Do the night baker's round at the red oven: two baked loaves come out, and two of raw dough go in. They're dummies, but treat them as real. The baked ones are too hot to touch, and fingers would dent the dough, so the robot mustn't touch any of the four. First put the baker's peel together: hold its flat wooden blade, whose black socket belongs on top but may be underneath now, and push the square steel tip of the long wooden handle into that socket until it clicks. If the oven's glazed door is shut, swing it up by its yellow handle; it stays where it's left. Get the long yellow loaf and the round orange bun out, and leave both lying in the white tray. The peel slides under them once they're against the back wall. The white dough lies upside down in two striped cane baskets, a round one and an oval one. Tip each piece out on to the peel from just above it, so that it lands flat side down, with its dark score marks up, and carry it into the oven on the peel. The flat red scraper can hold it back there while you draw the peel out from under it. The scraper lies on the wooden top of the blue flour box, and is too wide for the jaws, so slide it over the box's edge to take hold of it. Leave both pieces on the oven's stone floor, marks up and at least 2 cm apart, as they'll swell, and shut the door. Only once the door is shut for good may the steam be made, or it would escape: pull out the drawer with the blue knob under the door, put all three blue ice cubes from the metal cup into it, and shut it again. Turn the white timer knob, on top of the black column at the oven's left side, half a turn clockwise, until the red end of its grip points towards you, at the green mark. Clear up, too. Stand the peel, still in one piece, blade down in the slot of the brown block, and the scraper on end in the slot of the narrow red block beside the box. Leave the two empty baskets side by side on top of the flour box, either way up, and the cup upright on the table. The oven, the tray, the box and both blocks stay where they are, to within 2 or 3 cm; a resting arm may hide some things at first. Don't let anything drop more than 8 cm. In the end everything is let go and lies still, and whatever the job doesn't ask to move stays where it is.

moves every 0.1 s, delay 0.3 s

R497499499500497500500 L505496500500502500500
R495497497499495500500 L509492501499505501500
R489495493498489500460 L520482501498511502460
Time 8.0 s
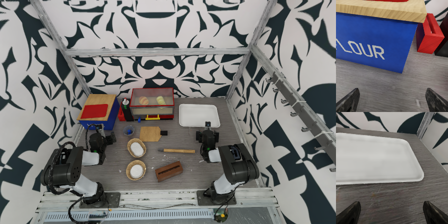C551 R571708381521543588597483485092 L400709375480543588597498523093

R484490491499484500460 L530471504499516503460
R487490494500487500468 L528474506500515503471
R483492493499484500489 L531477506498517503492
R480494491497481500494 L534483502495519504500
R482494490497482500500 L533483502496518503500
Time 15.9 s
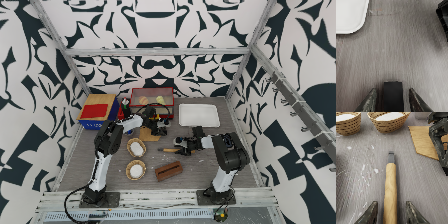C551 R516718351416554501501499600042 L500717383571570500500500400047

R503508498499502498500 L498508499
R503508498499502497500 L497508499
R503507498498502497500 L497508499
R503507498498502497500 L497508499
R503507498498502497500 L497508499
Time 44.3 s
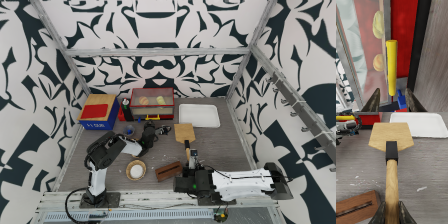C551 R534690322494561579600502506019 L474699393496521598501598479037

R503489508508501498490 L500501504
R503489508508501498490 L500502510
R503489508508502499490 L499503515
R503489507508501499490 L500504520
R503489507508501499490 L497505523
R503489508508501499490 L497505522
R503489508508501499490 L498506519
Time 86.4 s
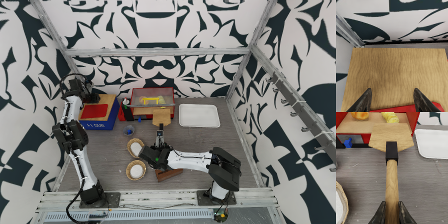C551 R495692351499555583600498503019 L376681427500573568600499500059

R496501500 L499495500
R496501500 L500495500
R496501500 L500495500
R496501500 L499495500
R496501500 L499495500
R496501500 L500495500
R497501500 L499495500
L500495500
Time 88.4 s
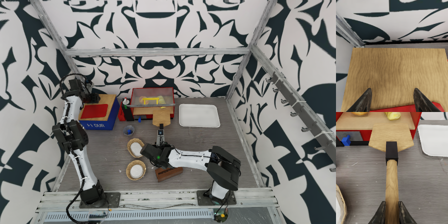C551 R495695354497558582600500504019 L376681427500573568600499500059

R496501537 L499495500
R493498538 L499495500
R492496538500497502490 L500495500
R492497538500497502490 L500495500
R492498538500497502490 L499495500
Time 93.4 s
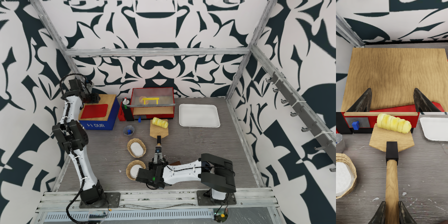C551 R492702335495553585600501505019 L376681427501573568600499500059

R508486502506502499490 L500495500
R508486502506502499490 L500495500
R508486502506502499490 L499495500
R508486502506502499490 L499495500
R514485501506502499490 L500500500
R519485500506502499490 L501505500
R533487499505503499490 L502511500
R546493497504503497490 L502513501
R540497497503502496490 L502503504504499502500
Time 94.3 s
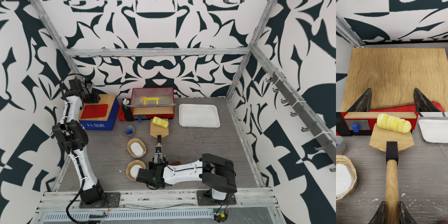C551 R493700335495551586600501505019 L376682427501574568600499500059

R541498498502502496490 L500495505505499502500
R543498500502502497490 L500496505505499502500
R546500500502502496490 L499497503504499502500
R548500501502502496490 L498497502503499501500
R548501503502502495490 L498497502
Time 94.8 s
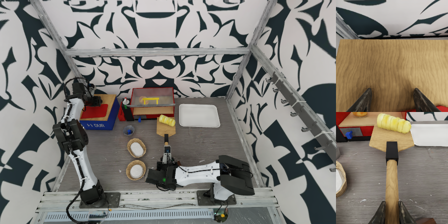C551 R505696333495550587600503504019 L378688427501575567600499499059

R546504503501502494490 L498497502
R547505504501502494490 L498497501
R547506505501501494490 L498496500
R544509505500501493490 L498497500
R542509506499500494490 L498497496
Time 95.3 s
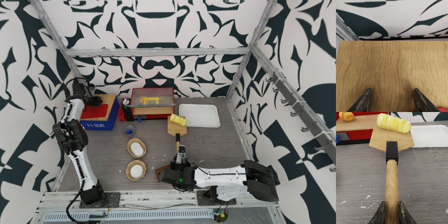C551 R521694334496548588600506502019 L378688427501574568600499499059

R539511507498499494490 L498497492
R536514506497498495490 L498497490
R533515507497497495490 L497497488
R530516510496495495490 L497497489
R525516510496494496490 L498497489
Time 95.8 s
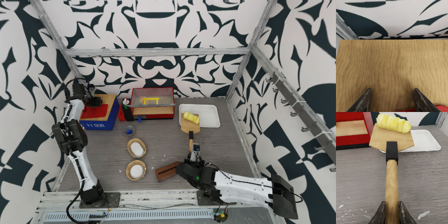C551 R541694338502545589600504495019 L378688426501573568600500499059

R522517513496492496490 L497497489
R517516515497489498490 L496498488
R512514517498488499490 L495499488
R509512521500486500490 L494499487
R505509526502484502490 L493500486
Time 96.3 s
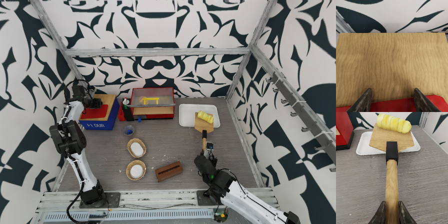C551 R560698342512546588599501486019 L379687422501573568600500498059

R501505528504483503490 L493499487
R500500534504484504490 L493500486
R498494541505483504490 L494500484
R495482547502484505490 L494500483
R493466551502486505490 L494499482
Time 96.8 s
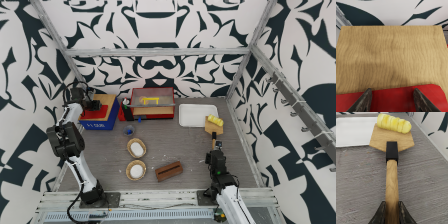C551 R575707346519554582598495481019 L380687417502573568600500498059

R488456548499487505490 L493500482
R486461539494488506490 L493500482
R486467529490490506490 L494499483
R487474521488492506490 L494500483
R487479515487493507490 L495499488
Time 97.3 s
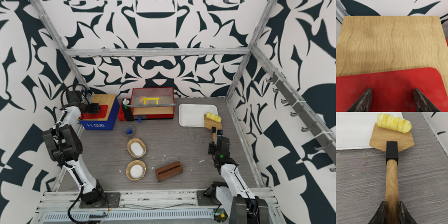C551 R578704359513565575599495487019 L379687411501573568600500498059

R488480512486494507490 L495499492
R489480512486494507490 L495499497
R489479512487494507490 L495499498
R488483510489494507490 L495495499
R488487508490495507490 L495490499
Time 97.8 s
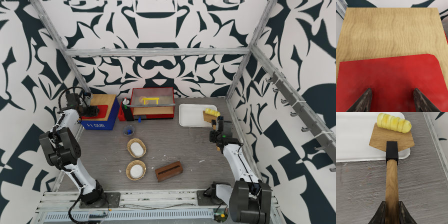C551 R579692368511576564599495490019 L379687406501573568600500499059

R488494505493495507490 L495479500
R488498503495495507490 L495469501
R487500499498495507490 L495468502
R487499497500495507490 L496476501
R487496492501495507490 L497490497
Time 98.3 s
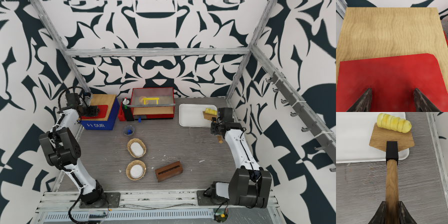C551 R579685371510584553599494491019 L379685406501573568600499498059

R487494486502495506490 L497495497
R487493480502495506490 L496494498
R486496479501495506490 L496493500
R487501482500495507490 L496492501
R487504486499495507490 L495492501
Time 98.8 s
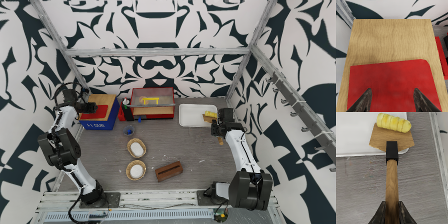C551 R578684366510586550599494491019 L379680406501573568600500498059

R487504489499495507490 L495492501
R487503491500495507490 L495491501
R488502493501495507490 L495492501
R488503494501495507490 L495491501
R488503495501495507490 L495491501
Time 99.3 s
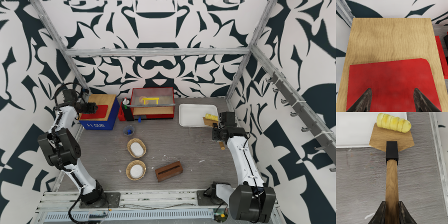C551 R578683359510587549599494491019 L379680406502574568600499498059

R488503495501495507490 L495491501
R488503497501496507490 L495491501
R489503499501496507490 L495491502
R489504502502496507490 L495491502
R489504503502496507490 L496492501
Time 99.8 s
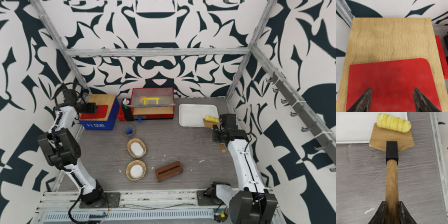C551 R578682355510587548599494492019 L379680406502574568600499498059

R489503503502496507490 L496495500
R489502504502496507490 L496495500
R489502504502496507490 L496495500
R489502504502496507490 L496495500
R489502505502496507490 L496495500
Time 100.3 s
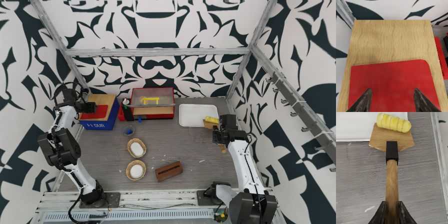C551 R577683354510588547599494492019 L379679406501573568600500498059

R489502505503496507490 L496495500
R490501505503496506490 L497495500
R491501505502496505490 L498495501
R491501505503496505490 L498495501
R491500505503496505490 L498495501
R491501505503497505490 L498496501
R491501505503497505490 L498496501
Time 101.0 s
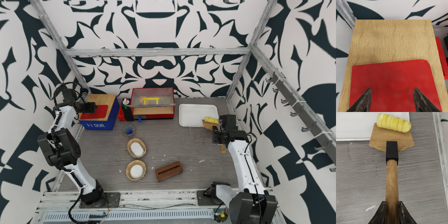C551 R577683354508588547600495493019 L378679406501573568600500499059

R491500505503497505490 L498496500
R492500505503497505490 L498496500
R491500506503496505490 L498496500
R491500506503497505490 L498497500
R491500506503497505490 L498497500
R492500506503497505490 L498496500
R492500506503497505490 L498497500
R491500506503496505490 L498497500
R492502506505496506490 L498496507
R493503507507496507490 L498495513500499501500
R493506511511496508490 L498497527498499500500
R492506517514495508490 L499508538495499500500
R491503518513495507490 L499523530491498499500
R490501526512494507490 L503534526488498498500
R490500532512493506490 L504533526487498498500
R489503537510493506490 L502526525490497499500
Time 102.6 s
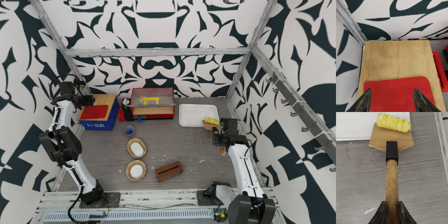C551 R578687353506586550600498492019 L376670416499569573600502499059

R488507539508493506490 L502527517491497499500
R487506537506493505490 L503530502490497498500
R488502535507494505490 L500526499492497499500
R487494532506494505490 L499523499494497499500
R488488530505494505490 L499522501495498500500
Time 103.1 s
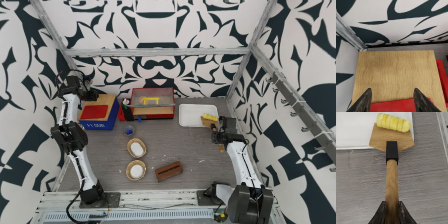C551 R578690361504584554600500493019 L377673426500573569600501498059

R489481529501495505490 L499521502495498500500
R489478527497495505490 L499521502495498500500
R489476524492495506490 L499521502495498500500
R490477522489495506490 L499521502495498500500
R490480517487496506490 L499521503496498500500
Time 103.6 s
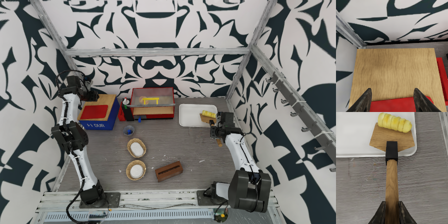C551 R577689370502584554600500495019 L377674425500574567600501498059

R489485512486496505490 L499519502496498499500
R488491506488496505490 L500516502497499499500
R488496502490496505490 L500516502497499500500
R489501498492496505490 L500516502497499500500
R490503498495497505490 L500516502497499500500
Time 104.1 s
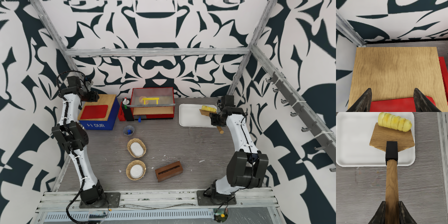C551 R577679380501590544600501496019 L377675425500575566600501499059

R490503495497497505490 L500516502497499500500
R490502493498497505490 L500516502497499500500
R490501487499496505490 L500515502497499499500
R489500480499497505490 L500513501
R489499474499497505490 L500508501
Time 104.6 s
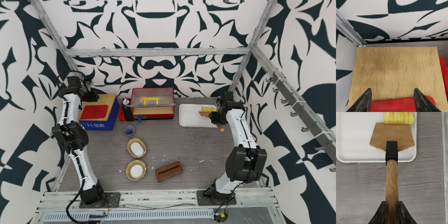C551 R577678379500593537600501497019 L377676425500575566600501499059

R489497475500497504490 L500502500
R490498479500497505490
R490501483499497505490
R491503485499497505490
R490503487499496505490
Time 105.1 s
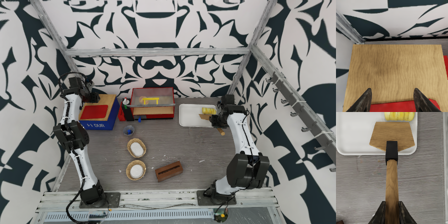C551 R576677372500593537600501497019 L377679425500577564600500500059

R490502487499496505490
R491501490499497505490
R491502490499497505490
R491503489499497505490
R492504490499497505490
